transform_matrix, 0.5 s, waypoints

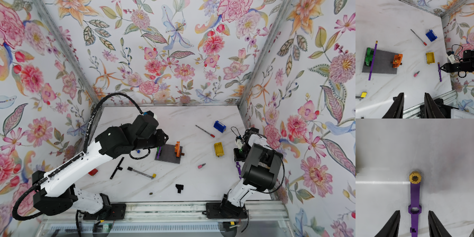R 257 -434 43, 0 0 -100, -1 -100 0, 40. L 234 0 336, 52 -48 -71, -10 -86 51, 29. Camera -120 -61 901, 64 0 -77, -1 -100 0
right matrix: 1.000 -0.006 -0.004 0.257 -0.006 -1.000 0.004 -0.434 -0.004 -0.004 -1.000 0.043; gripper: 0.040
left matrix: 0.849 -0.098 0.519 0.234 0.194 -0.856 -0.479 0.000 0.492 0.507 -0.708 0.336; gripper: 0.029

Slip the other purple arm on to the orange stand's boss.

right matrix: 1.000 -0.007 0.008 0.261 -0.007 -1.000 0.001 -0.435 0.008 -0.001 -1.000 0.015
left matrix: 0.849 -0.098 0.520 0.235 0.191 -0.860 -0.473 0.000 0.493 0.501 -0.711 0.333; gripper: 0.030
